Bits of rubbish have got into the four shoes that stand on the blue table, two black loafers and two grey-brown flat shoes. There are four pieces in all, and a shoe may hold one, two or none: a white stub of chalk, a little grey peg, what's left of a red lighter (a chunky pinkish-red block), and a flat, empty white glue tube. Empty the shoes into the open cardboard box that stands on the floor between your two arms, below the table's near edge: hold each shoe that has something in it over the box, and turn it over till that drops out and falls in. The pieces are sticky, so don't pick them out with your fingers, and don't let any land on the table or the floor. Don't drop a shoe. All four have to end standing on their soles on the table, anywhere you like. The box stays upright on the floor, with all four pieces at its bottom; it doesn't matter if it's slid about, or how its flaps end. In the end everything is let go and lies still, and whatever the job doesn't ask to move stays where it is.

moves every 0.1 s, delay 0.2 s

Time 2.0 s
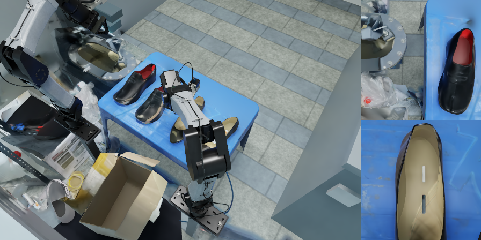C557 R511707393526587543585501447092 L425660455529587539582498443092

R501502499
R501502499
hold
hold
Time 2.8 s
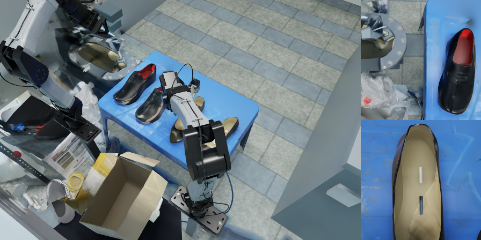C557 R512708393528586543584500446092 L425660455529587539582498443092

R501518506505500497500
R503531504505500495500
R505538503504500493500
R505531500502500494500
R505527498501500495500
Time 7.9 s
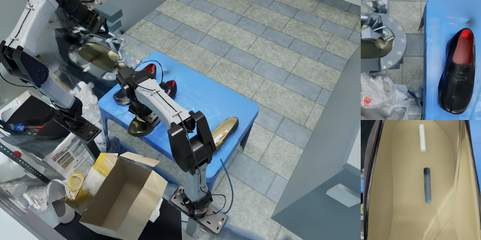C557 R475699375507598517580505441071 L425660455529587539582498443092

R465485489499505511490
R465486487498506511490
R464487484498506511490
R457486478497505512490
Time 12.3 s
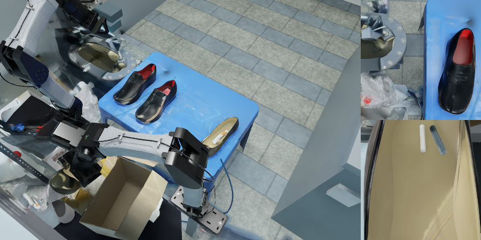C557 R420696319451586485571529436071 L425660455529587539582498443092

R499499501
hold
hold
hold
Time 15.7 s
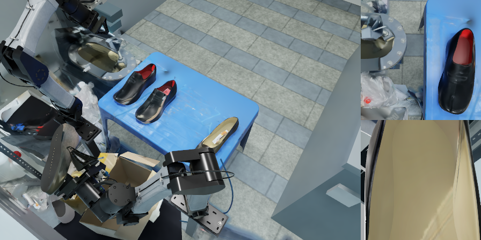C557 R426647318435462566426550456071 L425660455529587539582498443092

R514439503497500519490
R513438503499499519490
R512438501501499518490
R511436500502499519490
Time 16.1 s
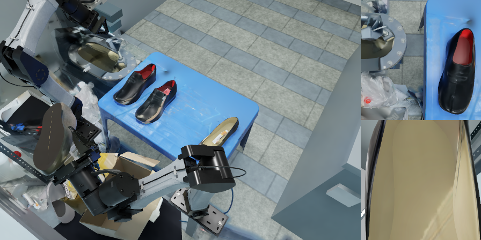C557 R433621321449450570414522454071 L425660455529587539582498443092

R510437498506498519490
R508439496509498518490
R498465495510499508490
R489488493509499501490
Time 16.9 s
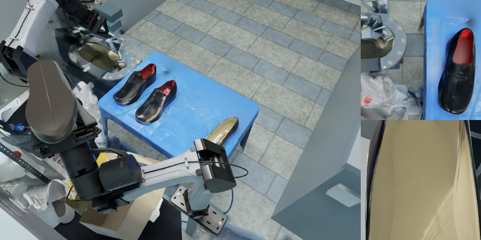C557 R441595321465437569412497452071 L425660455529587539582498443092

R485506495505500495490
R491503497504500497490
R495502498502500498490
R496503499
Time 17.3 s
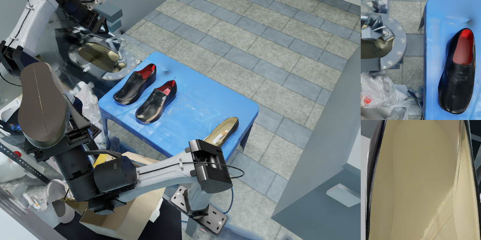C557 R438596320463435566412500452071 L425660455529587539582498443092

R497504500
R498503500
R499503500
R499503500
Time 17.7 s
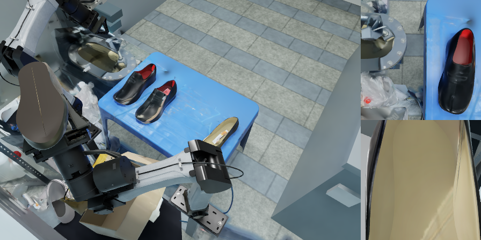C557 R438596320463434566412502452071 L425660455529587539582498443092

R499503500
R499502500
R499503500
R499502500
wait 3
R500507505501503494490
R500514510503505489490
R503519516504508484490
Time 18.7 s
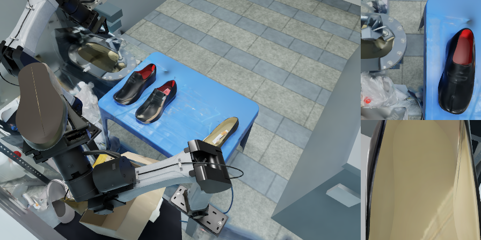C557 R437598320461435565412504452071 L425660455529587539582498443092

R511515520504509484490
R516512522505510484490
R517512522505510484490
R514516521506510483490
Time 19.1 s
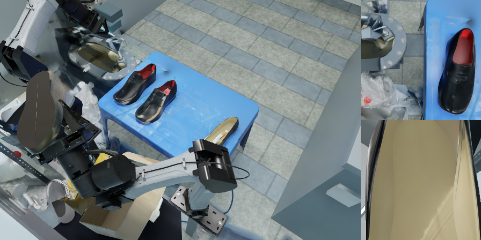C557 R434609326450444566413533463071 L425660455529587539582498443092

R512517520506510483490
R511518520506510482490
R511518521506510482490
R512519521505510482490
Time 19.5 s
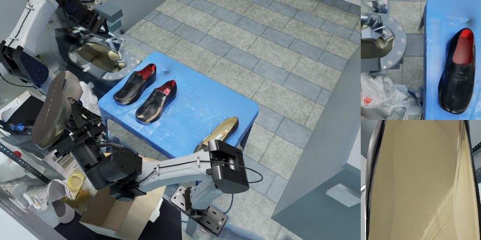C557 R434618332445453569420554473071 L425660455529587539582498443092

R513519522505510483490
R513520522505510482490
R513520523505510482490
R514521523504510482490
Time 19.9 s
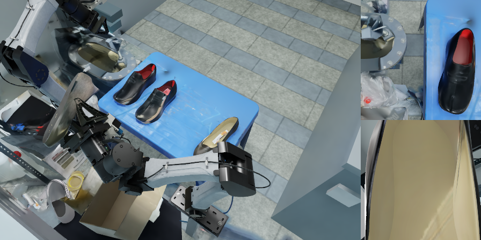C557 R435629340442465573435574484071 L425660455529587539582498443092

R515521524504510482490
R517522524504510482490
R518522525504510481490
R518522525503511481490
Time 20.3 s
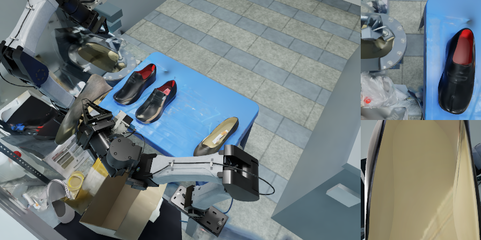C557 R438641348442478578456589492071 L425660455529587539582498443092

R519521525503511482490
R516510517503508489490
R517511517503508488490
R519514519502508486490
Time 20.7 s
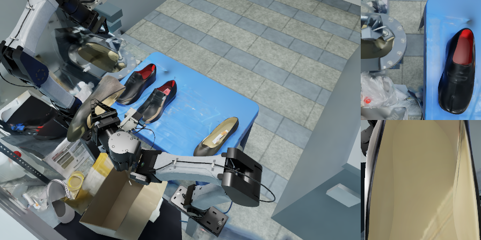C557 R441652356446491583478597497071 L425660455529587539582498443092

R518511517502508489490
R519511518502508489490
R521514520502509486490
R519512518501508488490
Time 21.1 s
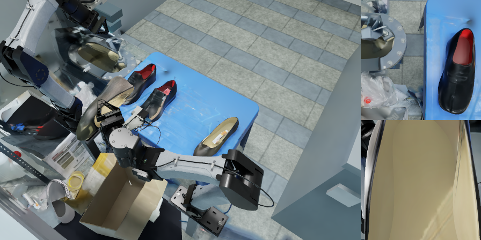C557 R444659361449499586494600498071 L425660455529587539582498443092

R520513519501509487490
R522516521501509485490
R520514518501508487490
R521517519500509486490
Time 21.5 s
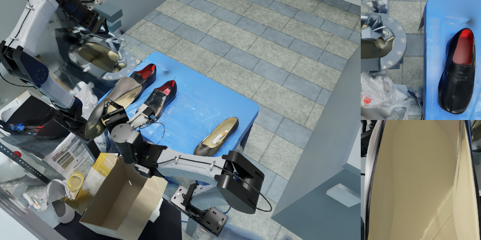C557 R449667367455509589511599496071 L425660455529587539582498443092

R522520521499509484490
R521517519500509486490
R523517519499509485490
R526519520499509483490
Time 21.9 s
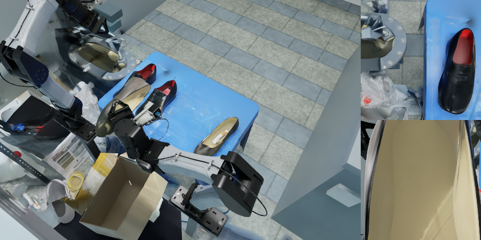C557 R456676374464519591530595492070 L425660455529587539582498443092

R524515519499508486490
R525515519499508485490
R528518519498509483490
R526515517498508485490
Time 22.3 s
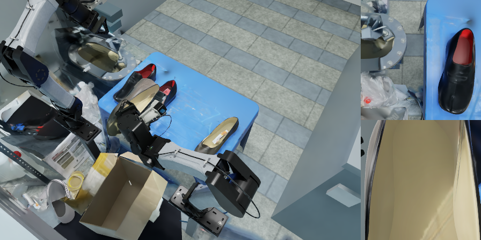C557 R462684379473529592545588485070 L425660455529587539582498443092

R528515517498508485490
R530515519497508484490
R527513517497508485490
R528512517497508485490
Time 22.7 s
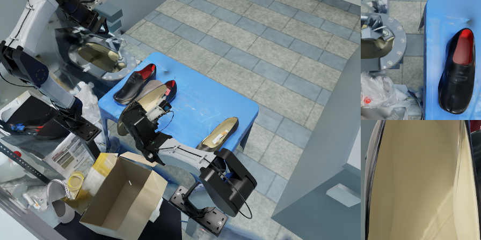C557 R469691383483538591557579478070 L425660455529587539582498443092

R530510518497508484490
R528504517498507487490
R528503518497507486490
R530502519496507485490
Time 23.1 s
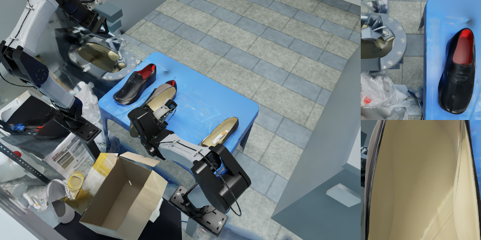C557 R480702387496551586570563466070 L425660455529587539582498443092

R525498519498506487490
R527498519498506487490
R530499520496505486490
R526496518497505488490
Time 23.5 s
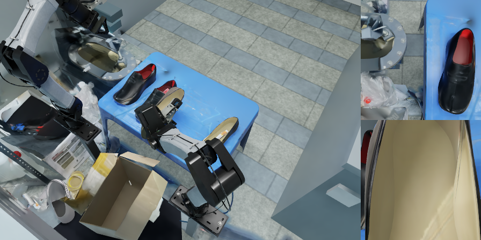C557 R488709390507560580577547457070 L425660455529587539582498443092

R527498517496505487490
R529500518494504486490
R526497517496504488490
R527501516494503487490
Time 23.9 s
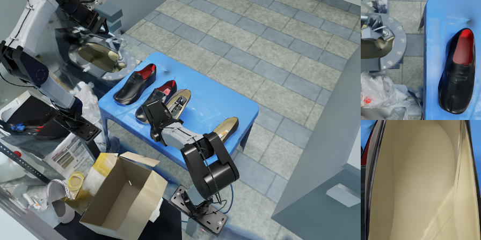C557 R496714392516567572581533451070 L425660455529587539582498443092

R529503516492503487490
R526501516495503488490
R523505514496502489490
R519507513496501490490
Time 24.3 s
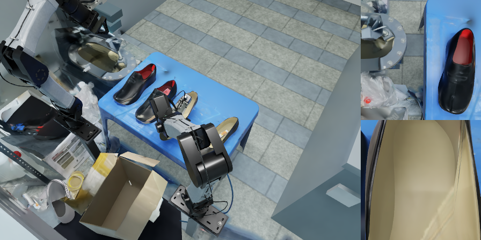C557 R505721393525575561583515447070 L425660455529587539582498443092

R520509512496501491490
R518507512497501492490
R513497512501502494490
R509496513503502495490
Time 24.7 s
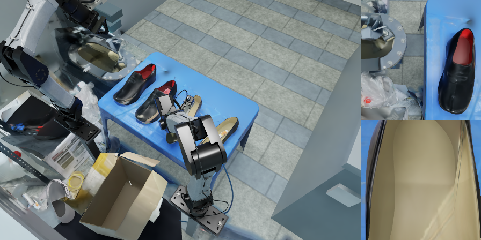C557 R509729392529579553585504447070 L425660455529587539582498443092

R507495514505502495490
R508497514505503495490
R508498511504503495490
R509498510504503495490
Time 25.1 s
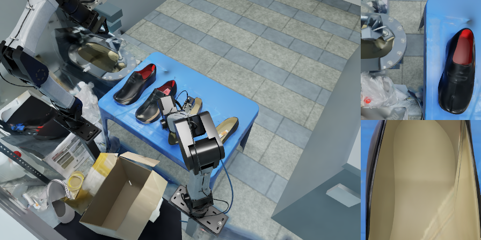C557 R510732393530580552586501449070 L425660455529587539582498443092

R509499509504503495490
R510502507503503495490
R510503505502503495490
R510502503501503496490
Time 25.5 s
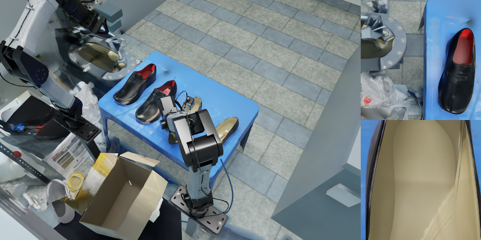C557 R510733395530579553586502449070 L425660455529587539582498443092

R510502502501503496490
R510501501501503496490
R510501501501504496490
R509501501500504496490
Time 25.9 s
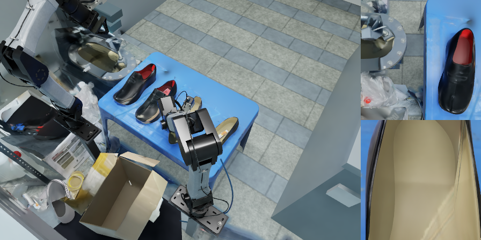C557 R510733395530579554586502449070 L425660455529587539582498443092

R509501501501504496490
R509501501501504497490
R509501501501503497490
R509501500500503497523
R509501500500503497523
R508501500500503497518
R501496501
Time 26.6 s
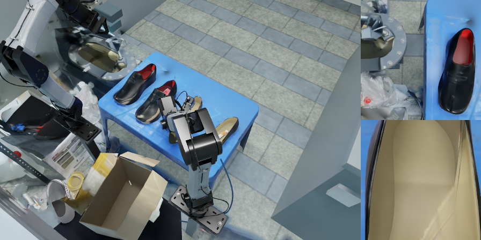C557 R512734395533579553585500447091 L425660455529587539582498443092

R500496501
R499496501
R498483501
R498470500500500501500
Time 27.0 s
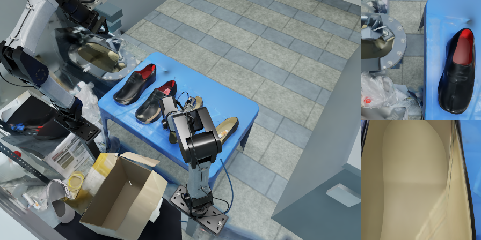C557 R513734395534578552585499447091 L425660455529587539582498443092

R495447502499500504500
R491429507500500507500
R487424509501500511500
R485431507500500513500
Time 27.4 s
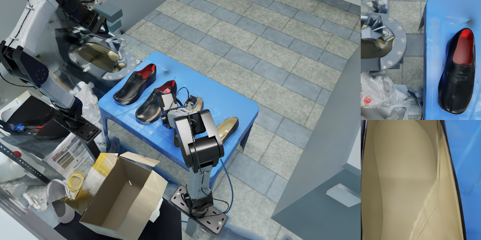C557 R514725391538582543584489447091 L425660455529587539582498443092

R486457505500500512500
R488477506503500510500
R491490503502499508500
R493492502502499506500
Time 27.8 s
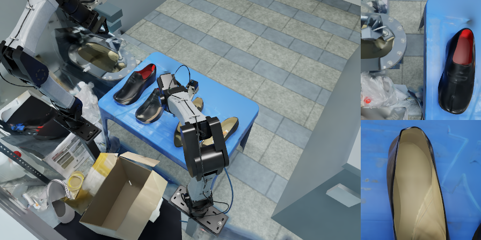C557 R512710393533585541584494446091 L425660455529587539582498443092

R493491502502499506500
R494491502502499505500
R495491502503500505500
R496492503503500503500
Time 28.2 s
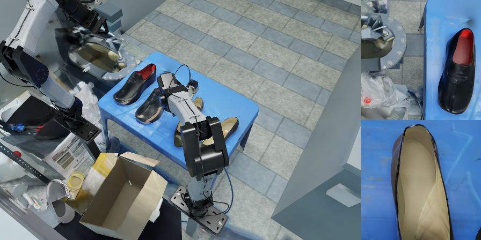C557 R511710392530586541584495447091 L425660455529587539582498443092

R498495502
R499498501
hold
hold
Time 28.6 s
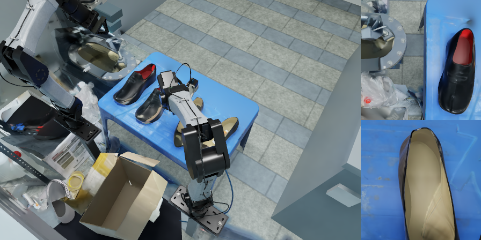C557 R510708393528586543585499447091 L425660455529587539582498443092

R511499496500502500500
R538497482500507500500
R567497462499513500500
R581504442498515499500
R571512436496513498500
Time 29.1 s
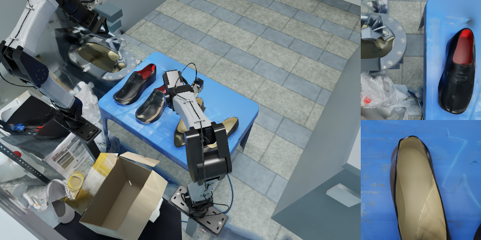C557 R521704389530585543579503438091 L425660455529587539582498443092

R546517448494507498500
R519517470493501499500
R503517486493497499500
R498516491493496500500
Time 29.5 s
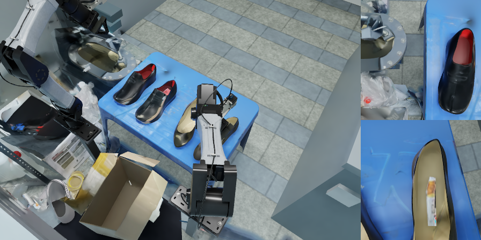C557 R541703374538584539567504426091 L425660455529587539582498443092

R499515492494497500500
R499514492494497500500
R499514492494497499500
R499511494495498499500
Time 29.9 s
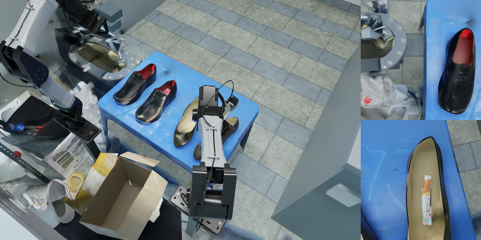C557 R541705373537585538569502427091 L425660455529587539582498443092

R500507497497499499500
R500504499
R500504499
R500503500
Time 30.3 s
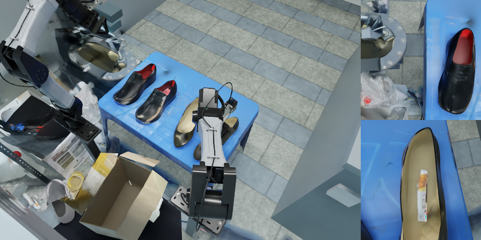C557 R541707372537586536570500428091 L425660455529587539582498443092

R500502500
hold
hold
hold
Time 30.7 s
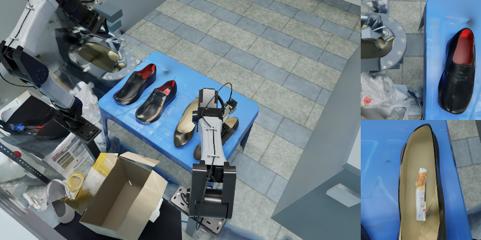C557 R541707371537586535570500428091 L425660455529587539582498443092

R503509501502500498500
R504519503504500496500
R504531502505500494500
R505536501505500493500
R503529499502500494500
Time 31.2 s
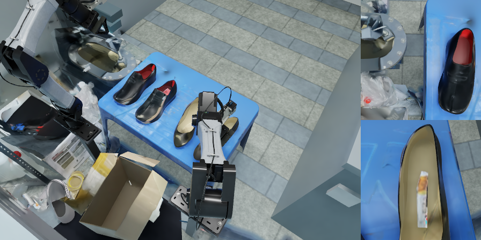C557 R542715373540582541569502428091 L425660455529587539582498443092

R502527497500500495500
R501522501502500496500
R501522500501500497500
R500520499
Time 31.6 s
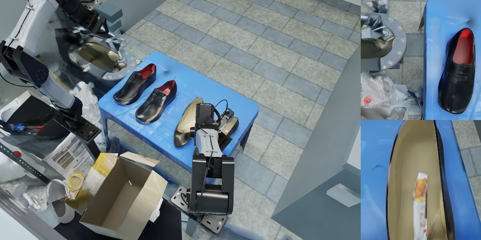C557 R543723373544579543569501427091 L425660455529587539582498443092

R500513500500499498500
R499510500
R499508501
R499508501
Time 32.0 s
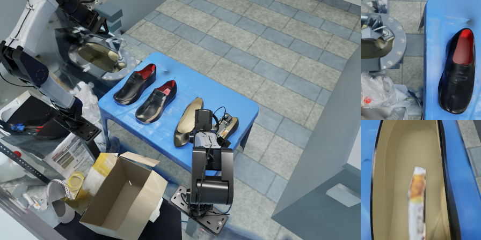C557 R543729373545578543569500427091 L425660455529587539582498443092

R498508501
R498508501
R498508501
R499506501
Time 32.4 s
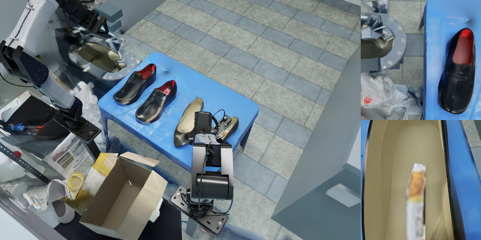C557 R543732373546578543569500427091 L425660455529587539582498443092

R499503501
hold
R499499502
R499499502
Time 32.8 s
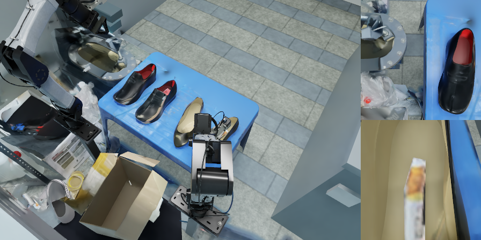C557 R543734372546578542569499427091 L425660455529587539582498443092

R499499502
hold
hold
hold
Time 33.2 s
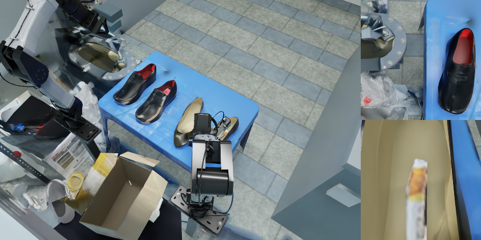C557 R543734373546578543569499428091 L425660455529587539582498443092

R500500500501500499460
R500500500501500499460
R500501498500500500460
R500500498500501500460
R500500498500501500460
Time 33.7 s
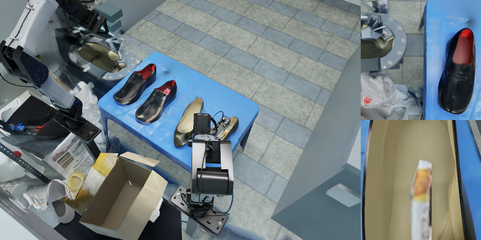C557 R543734373546577544570500428064 L425660455529587539582498443092

R500500499500501500460
hold
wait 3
R499489499498501502490
R497478499497502503490
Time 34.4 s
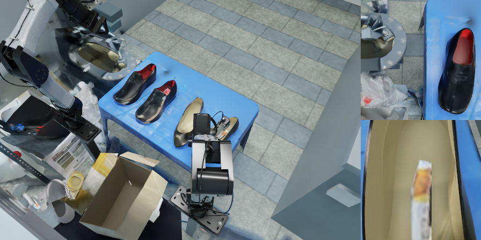C557 R543734373546577544569500428064 L425660455529587539582498443092

R490458503496503508490
R483442511498504511490
R470432519501504516490
R460428524504504518490
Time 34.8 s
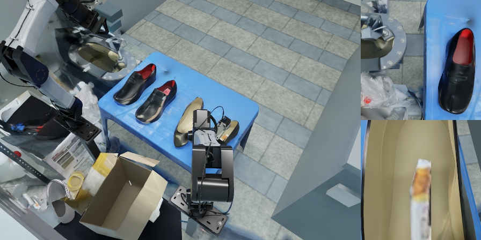C557 R540725366542587525568488427064 L425660455529587539582498443092

R449436520505503520490
R441446514504503521490
R443461509503502519490
R447471507503502517490
